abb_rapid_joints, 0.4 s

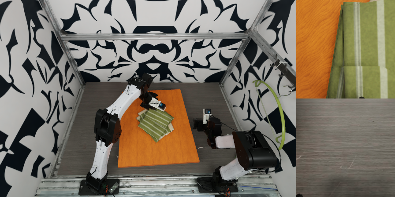R joints 1 90 20 39 2 0, 368 -304 45, 85 -2 -52, -1 -100 2, 93. L joints -29 126 123 -70 26 97, 390 3 162, 1 -51 -86, -77 55 -34, 24. Camera -125 68 897, 62 -2 -78, -2 -100 1
T_ROB_R: MoveAbsJ [0.8,90.5,19.9,39.3,1.8,-0.5], vmax, fine, tool0;
T_ROB_R: g_MoveTo 92.6;
T_ROB_L: MoveAbsJ [-29.4,125.7,122.6,-69.9,26.5,97.2], vmax, fine, tool0;
T_ROB_L: g_MoveTo 23.8;

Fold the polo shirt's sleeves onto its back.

T_ROB_L: MoveAbsJ [-29.7,123.5,115.9,-63.3,26.7,96.4], vmax, fine, tool0;
T_ROB_L: g_MoveTo 23.6;
